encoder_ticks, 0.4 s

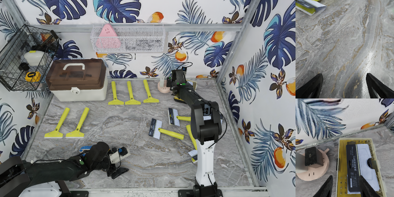R joints 9 125 99 -16 22 18, 591 -274 112, 73 -26 -63, -33 -94 2, 46. L joints -50 72 15 13 17 11, 154 50 27, 23 -71 -67, -93 -36 6, 77. Camera -128 -61 883, 62 -1 -78, -1 -100 0
2150,3474,3170,1870,2302,2250,46,1483,2871,2223,2194,2237,2174,77

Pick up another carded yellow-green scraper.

2129,3286,2934,1930,2156,2118,46,1480,2855,2226,2256,2214,2169,78
